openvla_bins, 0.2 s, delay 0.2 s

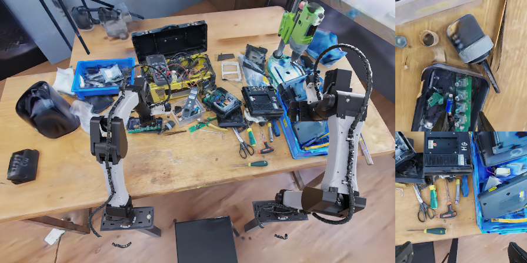R 366 -63 800, -1 1 100, 100 -3 1, 93. L -210 -44 1079, 21 43 88, 25 85 -47, 31. Camera 989, -1 -48 -88

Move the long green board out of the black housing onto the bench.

128 128 128 128 128 128 255 128 131 133 128 128 128 83
